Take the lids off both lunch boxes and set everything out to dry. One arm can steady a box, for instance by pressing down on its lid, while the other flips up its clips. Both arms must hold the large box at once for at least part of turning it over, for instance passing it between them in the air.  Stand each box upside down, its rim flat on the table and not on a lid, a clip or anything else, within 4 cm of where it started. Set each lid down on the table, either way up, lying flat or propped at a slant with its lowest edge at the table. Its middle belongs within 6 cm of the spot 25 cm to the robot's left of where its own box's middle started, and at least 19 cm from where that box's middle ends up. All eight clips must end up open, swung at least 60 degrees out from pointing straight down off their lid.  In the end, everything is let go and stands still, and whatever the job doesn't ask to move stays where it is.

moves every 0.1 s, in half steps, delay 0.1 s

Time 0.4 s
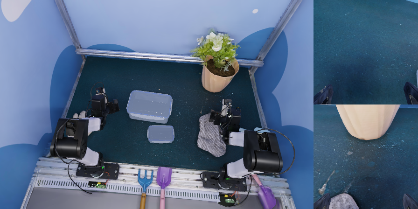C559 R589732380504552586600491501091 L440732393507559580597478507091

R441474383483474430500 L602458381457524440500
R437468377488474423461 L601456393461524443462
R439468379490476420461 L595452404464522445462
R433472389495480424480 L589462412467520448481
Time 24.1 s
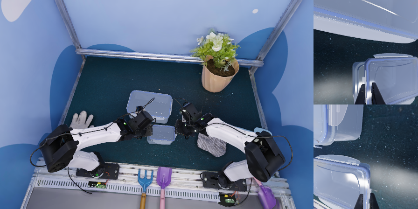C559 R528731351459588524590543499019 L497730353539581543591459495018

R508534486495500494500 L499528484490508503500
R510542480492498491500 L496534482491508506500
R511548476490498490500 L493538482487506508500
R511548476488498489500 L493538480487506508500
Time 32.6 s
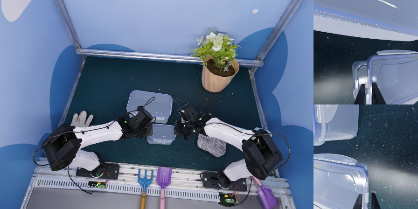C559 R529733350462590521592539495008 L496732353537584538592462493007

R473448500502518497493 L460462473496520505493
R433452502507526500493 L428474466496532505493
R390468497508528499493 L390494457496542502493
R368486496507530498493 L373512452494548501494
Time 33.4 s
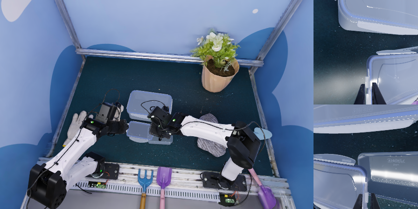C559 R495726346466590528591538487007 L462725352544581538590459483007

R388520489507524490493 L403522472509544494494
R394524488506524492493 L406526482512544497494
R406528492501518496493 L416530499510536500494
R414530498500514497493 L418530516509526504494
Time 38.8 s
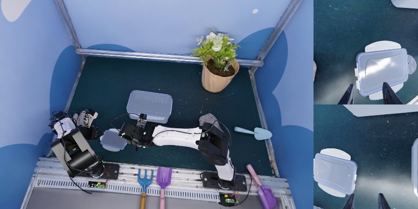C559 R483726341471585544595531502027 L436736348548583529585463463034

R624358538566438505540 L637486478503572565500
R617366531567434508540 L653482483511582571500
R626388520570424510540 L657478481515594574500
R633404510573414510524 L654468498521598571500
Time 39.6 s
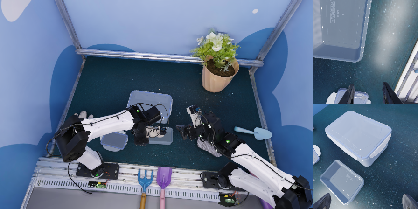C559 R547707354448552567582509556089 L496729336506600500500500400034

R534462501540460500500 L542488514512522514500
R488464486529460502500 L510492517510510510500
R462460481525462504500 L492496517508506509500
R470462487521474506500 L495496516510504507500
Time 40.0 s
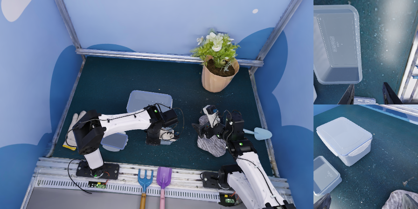C559 R554707355442547566576502565089 L501727336502600501492501400034

R478464493518482506500 L500496517509504504500
R481466496518486506500 L502496517509504504500
R487472498514490505500 L504496515508502503500
R491480498510492503500 L503498510
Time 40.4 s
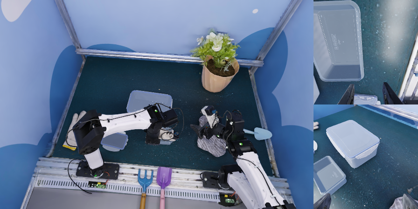C559 R552705354437543564572501570089 L501727337501600503491504400034

R496486499506496502500 L501500506
R498492499
R500496500
hold
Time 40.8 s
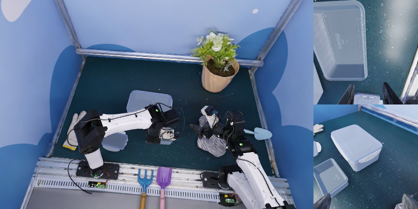C559 R551703354435541564570499572089 L501727338500600505490505401034

hold
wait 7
L511516506502500494500
L523532512506498489500
L521560516504498491500
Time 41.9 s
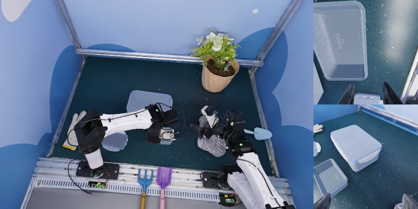C559 R551703354435541564570499571089 L502728339501600506491506401034

L513586512502496494500
L498584506499498502500
L486572502496496505500
L490540503
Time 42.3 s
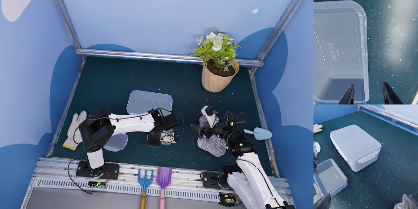C559 R551703354435541564570499571089 L502740339499600505491505401034

L493522502
L495512504
L493510502
L490510497497500500465
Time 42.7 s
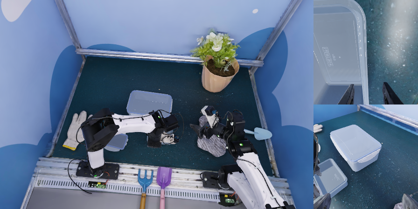C559 R551703354435541564570499571089 L502741339500600505491505401034

L488510493494500501465
L492486491494502491486
L498462489491504478494
R497494500503498502500 L510428490491506458494
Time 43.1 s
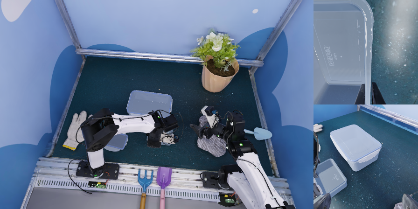C559 R551703354435541564570499571089 L502741339502600504491504401006

R496488499505496504500 L524400495493506440494
R482480494510486507500 L538394496495506424494
R470474490515476514500 L548404496495508414494
R452464484522460521500 L553412493493508400494
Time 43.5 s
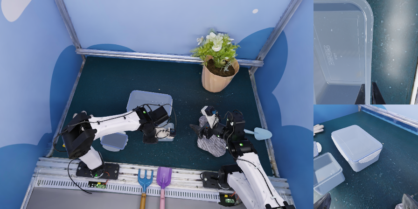C559 R550702353432538563568499574089 L504727339533595502493505400006

R440462477527450528500 L558406493491508388494
R432474467526438532500 L549400492492508381494
R429480459526432535500 L546392489493508377494
R427482455525430536500 L538394489496508379494
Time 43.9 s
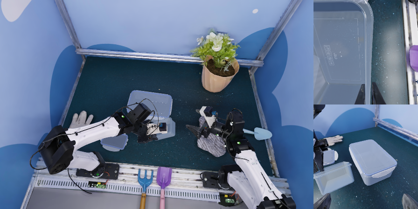C559 R542699351415523547548500587089 L506721338572569499498500400006

R427480450526430535500 L533396490496508382494
R433478449528436533500 L531396496505508391494
R442474451532442531500 L526390499514508395494
R456488465522458521500 L519418502516504419494
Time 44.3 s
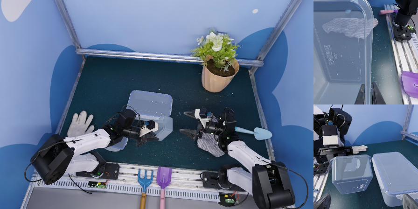C559 R531701348402507520520503598089 L509717336594534497499494400006

R469506474510472513500 L509452502513502440494
R484502478507484508500 L503456500514502455494
R493502482504490505500 L503444500516502465494
R498500483505494504500 L504428501521502468494
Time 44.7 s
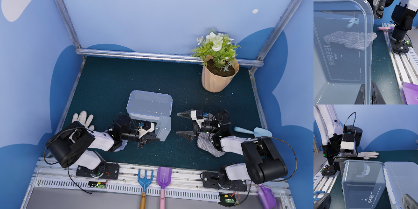C559 R527701347401501510510500599089 L510718337598518498500492400006

R499504484 L503442500518502476494
R499510484 L500458497513502482494
R499512484 L498468496510502487494
R500512487496496499500 L496476495509502492494
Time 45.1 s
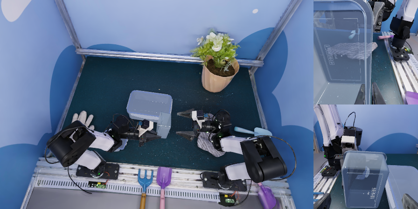C559 R527700345400500509509498600089 L510713337599511499499497400006

R500508493 L497482498508502493494
R500504497 L498488499505500496494
hold
hold
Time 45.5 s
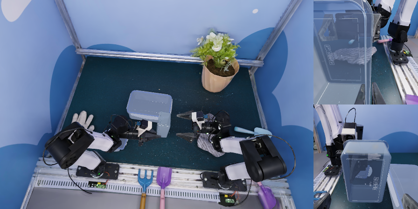C559 R527701345400500508508499600089 L510710337600508498498500400006

hold
L499504502
L499504502
L499504502
L500504503
L500504503
L500504503
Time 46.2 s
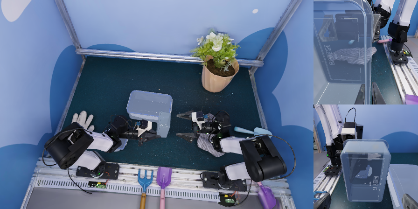C559 R527701345400500508508499600089 L510710337600508498498500400006

hold
hold
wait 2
R492506507501504498500
R485510514505508496500
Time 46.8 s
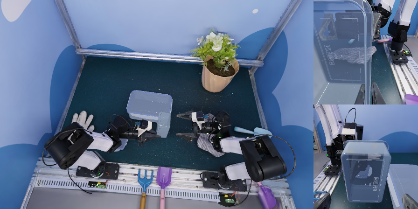C559 R527701344400500507507499600089 L510710337600508498498499400006

R471514516505508496500
R466514519507510498500
R462508521506510499500
R461496526507510500500
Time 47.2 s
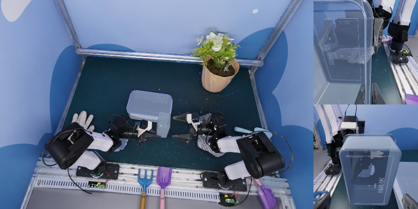C559 R522706343400503507507503600089 L510711337600508498498500400006

R460486527509510502500
R457484527510508503500
R456486525509508502500
R460488523509506502500
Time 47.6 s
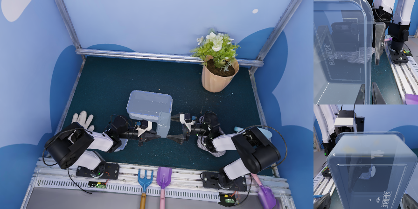C559 R515707344400504507507503600089 L510711337600509498498499400006

R468482519509504502500
R476484515508502503500
R485486514508502503500
R492488514506504502500
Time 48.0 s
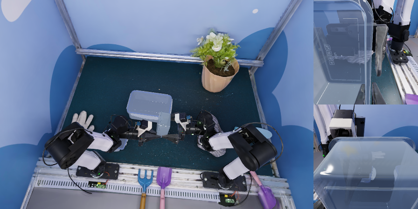C559 R511707344400504506506502600089 L510711337600509498498499400006

R493486512508504503460
R493484512508504503460
R492484507508500503460
R492484507508500503460
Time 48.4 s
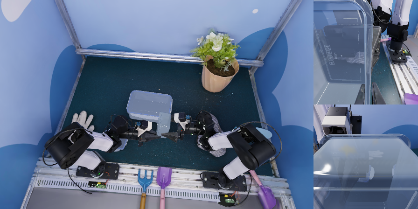C559 R511707345400505508509502600076 L510711336600509497497499400006

R492484507508500503460
R492484507508500503490
R492484507508498503490
R494484505508498503490
R494484505508498503490
R495484504508500503490
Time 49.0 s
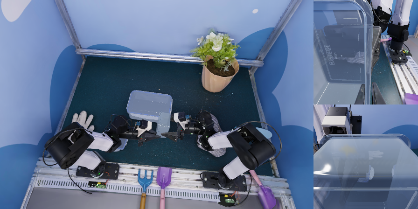C559 R510707345400505508508502600076 L510711337600508497497500400006

R495484504508500503490
R495484504508500503490
R496486502506500505490
R496486502506498505490
R496486502506498505490
R496486502508500503490
R496486502508500503490
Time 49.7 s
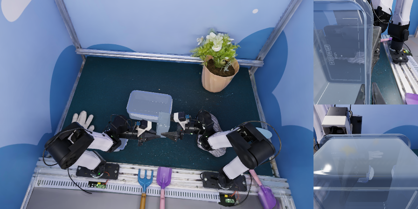C559 R510707346400504508508501600076 L510711337600508498498500400006

R496484502506500502490
R497486500505500504490
R497486500505500504490 L502502497497500500520
R497486500505500504490 L500506493496504502520
R497496498503498500490 L486508485495508504516
R504512498498498496490 L473508472495514504500
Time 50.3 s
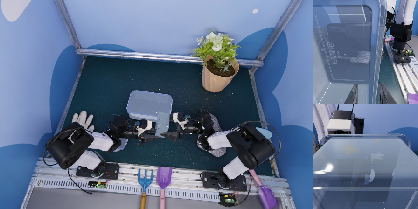C559 R509705345400503507507499600076 L510711338600509500500500400025

R516528492492498484490 L450508470492516504500
R528540486486498475490 L431510468492518504500
R540540487489502464490 L415516486489508504500
R550538487493504457490 L411516505486496505500
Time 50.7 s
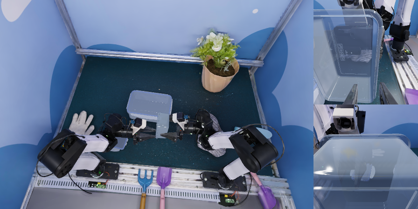C559 R511707344401511507507500600076 L501708340600508502502501400025

R543552493491506443490 L400512533485476504500
R536570495486508429490 L393508552486462502500
R530592493480510410490 L385506573487446500500
R531606486474510395490 L381506585488436499500
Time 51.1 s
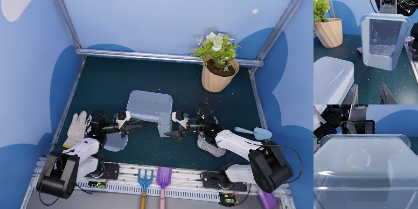C559 R513708347407534511510496599076 L482705355595507531531503405025

R532606477474510385490 L391504581490438497500
R541610479471512378490 L402498577495440496500
R554612475470514374490 L434500551495460496500
R564602478472516374490 L459500531495476496500
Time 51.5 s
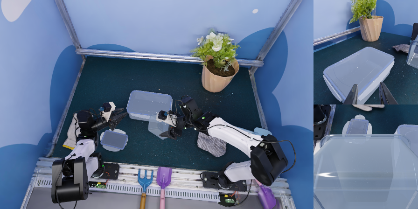C559 R509716346435575508510498599076 L464705368578507562562502422025

R575596477476516369490 L482500511497490498500
R582590477478514366490 L496498502
R574594478481514383490 L502496497
R567594481483512402490 L504496495
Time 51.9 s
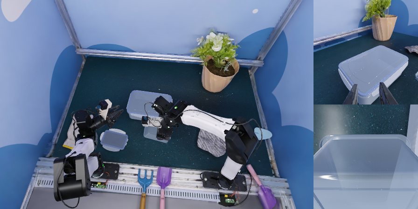C559 R509728346484599504511498599076 L461706371573508567568501426025

R554578485489508439490 L505496494500506497500
R533558492492504471490 L506496492500506497500
R528540493494504485490 L506496492500506497533
R526536492494504491490 L506496492498506499533
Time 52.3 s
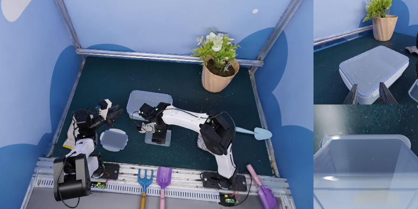C559 R509737346501600502511498599076 L461706371574508567567500426041

R534544488492504487490 L505498494498504499517
R540552483489504484490 L502498497
R542546481489504482490 L501504498
R546542479487504480490 L501506498
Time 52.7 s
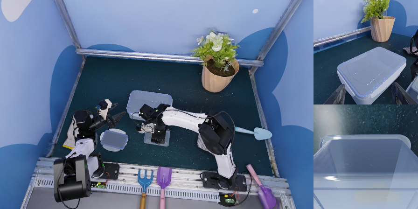C559 R509741346501600502511498599076 L462705370575507566566501425058

R544532481489504482490 L500504500
R544528481489504482490
R546524479489504482515
R550524477487504480515
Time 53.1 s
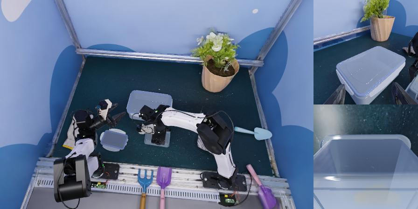C559 R509742346502600502511498599076 L462706370575508566566499425058

R552512474486504479513
R556500472485504476500
R558478469484504475500 L498504503500498503500
R557456471485504476500 L495510504499496504500
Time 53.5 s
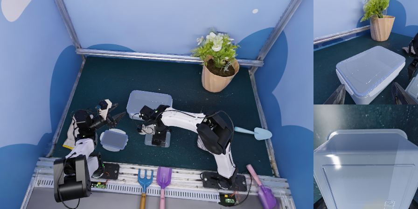C559 R511741344505600500511500599089 L462706370575508565566499425058

R542426477488506483500 L498522506502494514500
R533406480488508489500 L500532507502492524500
R530408497491526506500 L507542508509490544500
R529420514492540521500 L514550505515490564500
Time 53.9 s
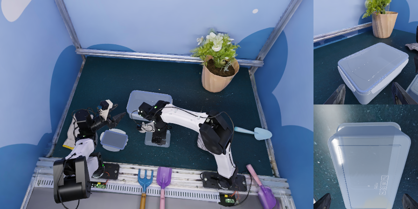C559 R510731345504600500513500599089 L462708371573514567567505426058

R544440528487570538500 L522554504521490581500
R551452541482592554500 L524562505526488592500
R558464546477608568500 L528560506530488600500
R551466551477616578500 L528556509536488605500
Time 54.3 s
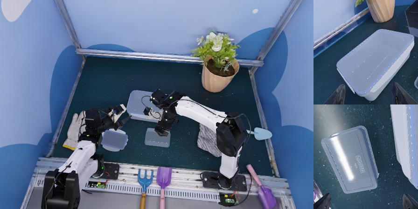C559 R517722353480598500549510587089 L471713369566530568556540428058

R538464559476612585467 L529542514542486604500
R528462566479606592467 L527534520543482603500
R521468578471596598482 L526532519542482597500
R520476590466590605500 L525526516543482590500
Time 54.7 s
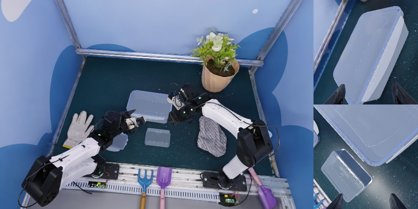C559 R526719363446583515578542546057 L483719366552547572524572435058

R517486608465584609500 L523524512537486578500
R516494612469580612500 L527518508533492565500
R512518587475562584500 L524508508525496544500
R514542561478546559500 L523506502515500526500
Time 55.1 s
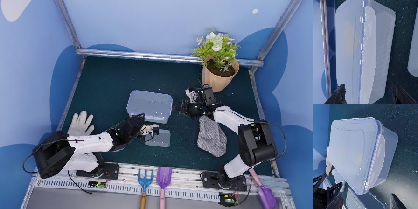C559 R531723380425556535560580503057 L490726365535554577493583445058

R509522534489526534500 L512498504510498513500
R507506518494512521500 L506494505508498506500
R508494509498506513500 L501494506508496503500
R510502500497504508500 L499498504506496502500
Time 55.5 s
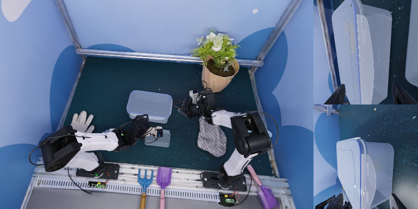C559 R530724384422547541549587495057 L492726365532553578489584447058

R511510496495502504500 L499498504
R512514494493502502500 L499498504
R512516491493502502500 L500498503
R507516490494500501500
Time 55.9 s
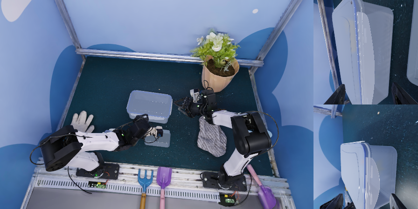C559 R531724385421545542547588494057 L492726366531552579489585448058

R503512492
R500506497
hold
hold
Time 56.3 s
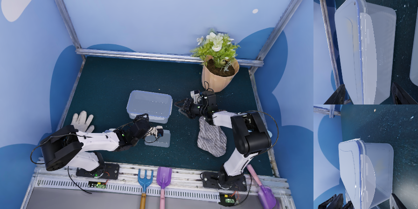C559 R532725384421546541547588493057 L492725366531551580490586449058

L498504499
L507502510501502498500
L519500522504504495500
L521510538502500494495
L523514552502498494495
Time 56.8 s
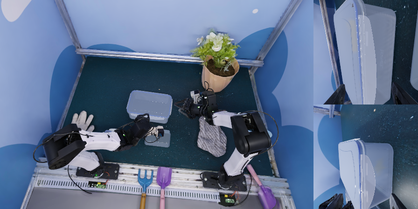C559 R532725384421546541547588492057 L493727368531551580489586450056

L517516550501496496495
L510514543500494497495
L509502524498498496495
L509496514499500494495
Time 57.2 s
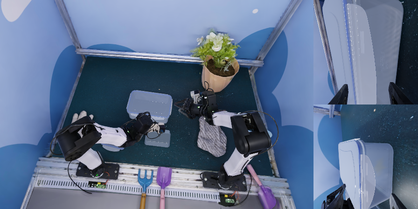C559 R532725384421546541547588492057 L494731374527552581490585449049

L505496506498502496495
L505498504500502497495
L503500502498502499495
L503500502498502499495
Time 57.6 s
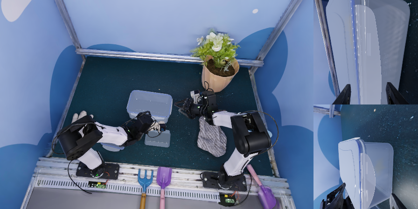C559 R532725384421546541547588493057 L494731375527551581491586449042

L502502501498500499495
L500504500497500500495
L500504500497500500495
L500506500497500500495
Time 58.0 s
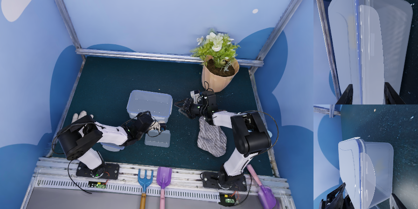C559 R532725384421546541547588493057 L494730375528551582491586450038

L498506499497500500495
L498508496497500500509
L498508496
L493532482486502505500
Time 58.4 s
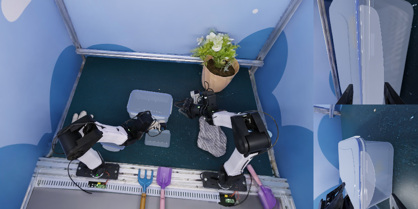C559 R532725384421546541547588493057 L494730376528551582492586450037

L487556470475502506500
L483562460460502513500
L475566451447504517500
L470562440430504520500
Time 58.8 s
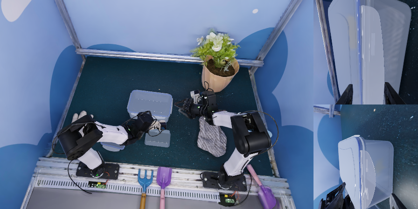C559 R532725384421546541547588493057 L495730376528555579493583445039

L463560430418506523500
L462552421408506526509
L461550413398508526500
L464540418398508526500
